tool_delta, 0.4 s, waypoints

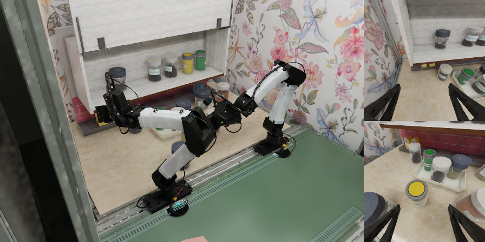R 100 720 1090, -73 49 48, 55 1 83, 87. L -292 588 1004, -42 26 87, 90 0 44, 91. Camera 866, 0 54 84, 100 0 0

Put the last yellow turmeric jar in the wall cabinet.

R457478473501498497499 L500500500500500500501
